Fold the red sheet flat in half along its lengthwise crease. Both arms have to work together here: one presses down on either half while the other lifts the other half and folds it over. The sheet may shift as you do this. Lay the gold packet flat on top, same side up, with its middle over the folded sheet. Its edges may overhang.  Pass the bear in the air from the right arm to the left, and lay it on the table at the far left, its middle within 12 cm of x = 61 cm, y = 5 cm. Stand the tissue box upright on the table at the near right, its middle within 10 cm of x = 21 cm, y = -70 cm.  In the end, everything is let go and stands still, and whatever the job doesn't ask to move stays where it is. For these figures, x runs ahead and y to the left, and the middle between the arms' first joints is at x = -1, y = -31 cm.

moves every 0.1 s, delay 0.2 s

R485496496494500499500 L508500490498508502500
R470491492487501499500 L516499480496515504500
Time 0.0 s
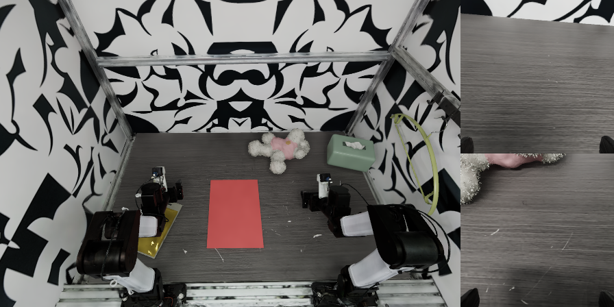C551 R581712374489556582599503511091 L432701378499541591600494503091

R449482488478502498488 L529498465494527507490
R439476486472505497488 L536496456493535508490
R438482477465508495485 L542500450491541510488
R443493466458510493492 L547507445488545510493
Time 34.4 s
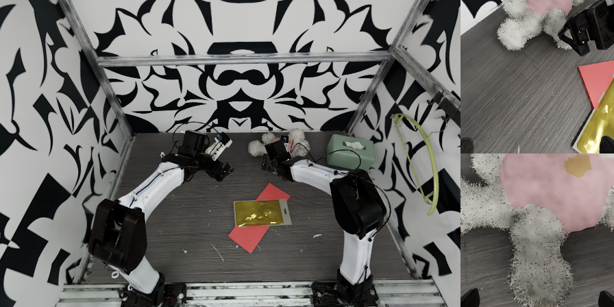C551 R547702404513573568598498482091 L490673382557565550566500425091

R500517533503497502500
R498512527503497502500
R498510524503497502500
R498506517502497501500
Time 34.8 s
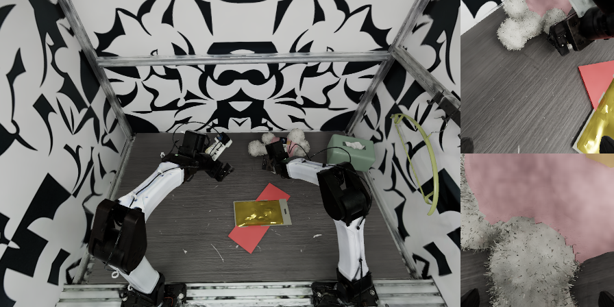C551 R550713413515573566598497481091 L490673382557565550566500425091

R498502511501497501500
R498498507501498501493
R498497506501498502493
R498498505501498501460
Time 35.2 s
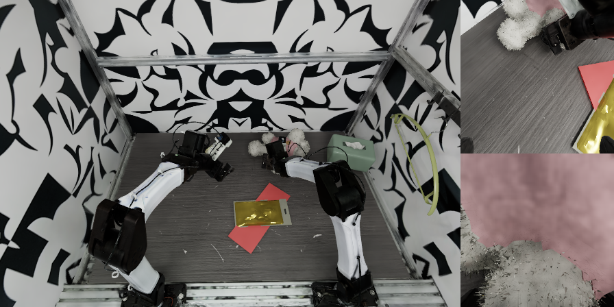C551 R550716416514573567598498482090 L490673382557565550566500425091

R498499505501498501460
R499499505501499501460
R499499504501499501460
R499499503501499501460
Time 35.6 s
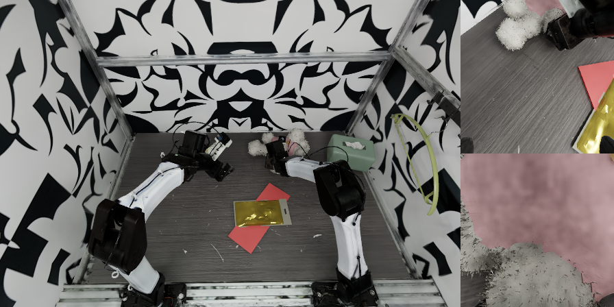C551 R549715417513573567599498483060 L490673382557565550566500425091

R499499502501500501460
R499486501
R499473501
R496459498500496501490
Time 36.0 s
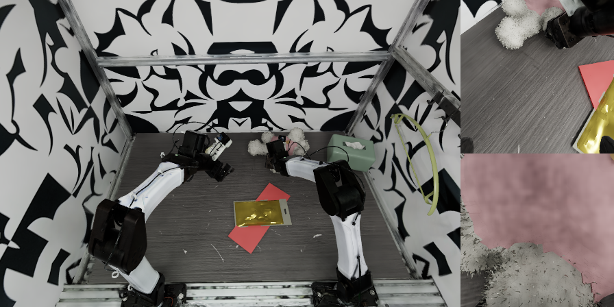C551 R549715418512573568599498484060 L489673382557565550566500425091

R493447496501493501490
R487446491503484500490
R482445489505478501490
R477452486505472501490
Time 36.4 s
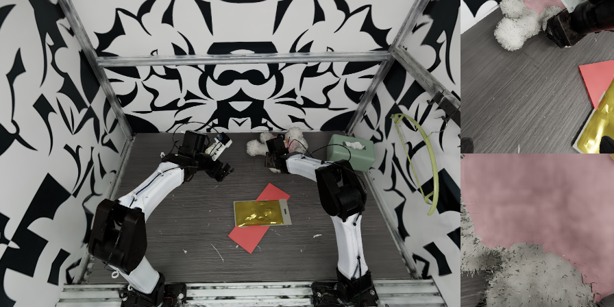C551 R548712417508575565599499489060 L489674382557565550566501425091

R475464482504469500490
R473471482504467500490
R472472482504466501490
R471469483505466502490
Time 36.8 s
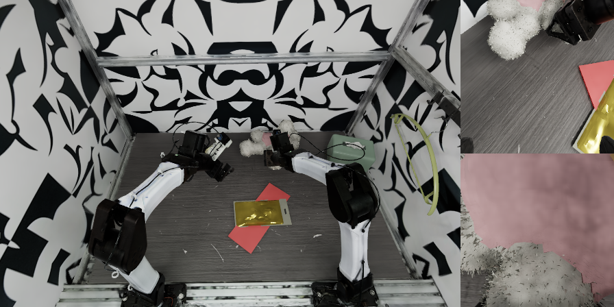C551 R542704413490575565599500515060 L489674382557565550566501425091

R471465483506466503490
R472465482506467502490
R474467480505469502490
R478470482504474502490
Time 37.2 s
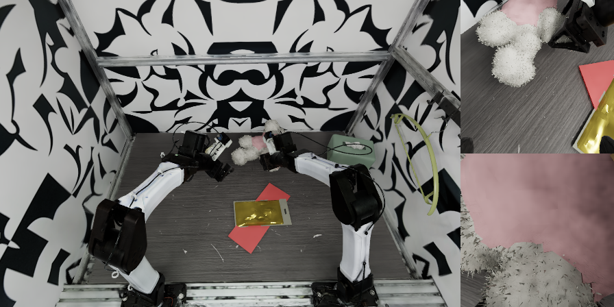C551 R534702409470576558590501544060 L489674382557565550566501425091

R482469486505479502490
R487467492506486503490
R491468496506491503490
R494469498505495503490
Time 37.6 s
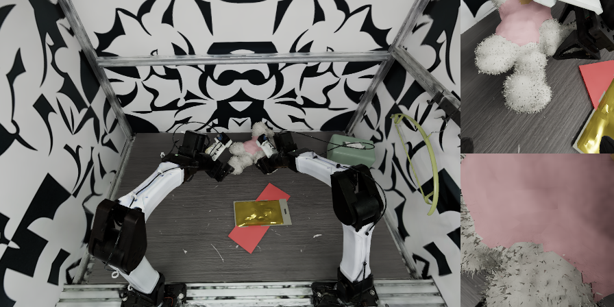C551 R529701404457576549577502564060 L489674382557565550566501425091

R496469499505497503490
R496469500505498503490
R497471499505498503490
R497473500505498503490
